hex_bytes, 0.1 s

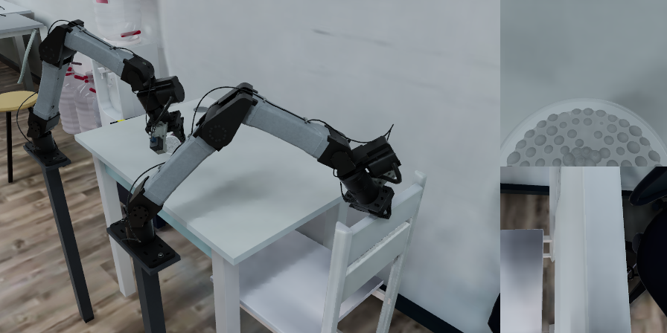R 314 622 883, 54 79 30, 65 -16 -74, 40. L -231 605 1229, 33 92 19, -94 31 14, 53. Camera 696, 0 49 87, 100 0 0

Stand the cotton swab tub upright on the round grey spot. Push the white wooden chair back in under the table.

81177B8048007F97F494973B80F7E48617DF6A5DD3
